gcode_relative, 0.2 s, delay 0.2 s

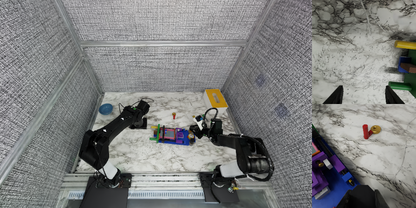R 322 -203 68, 58 62 -53, 67 -73 -12, 30. L 300 164 132, 25 1 -97, 0 -100 -1, 54. Camera -138 52 897, 64 0 -77, 0 -100 -1

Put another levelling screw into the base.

T1 G91 G1 X-0.1 Y0.1 Z0.0 A0.0 B0.0 C0.0 S0.0
T2 G91 G1 X0.0 Y0.0 Z0.0 A0.0 B0.0 C0.0 S54.1
